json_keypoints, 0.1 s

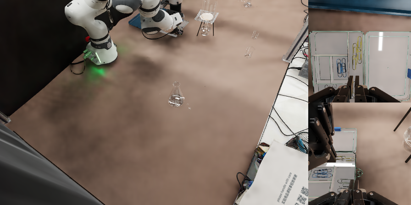R 286 -105 23, -1 65 -76, 100 1 0, 3. L 233 -44 35, 0 1 -100, 0 100 1, 7. Camera 845 -1142 900, -36 44 -82, 83 55 -7
{"right": {"points": [286.9, -182.9, 115.1, 274.9, -105.5, 23.4, 297.6, -105.3, 23.4]}, "left": {"points": [233.5, -45.3, 154.9, 233.0, -30.7, 35.0, 233.1, -57.8, 34.8]}}

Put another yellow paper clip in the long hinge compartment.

{"right": {"points": [286.9, -182.9, 115.1, 276.2, -105.5, 23.4, 296.2, -105.4, 23.4]}, "left": {"points": [233.7, -44.9, 158.2, 233.7, -30.6, 38.2, 233.7, -57.8, 38.1]}}
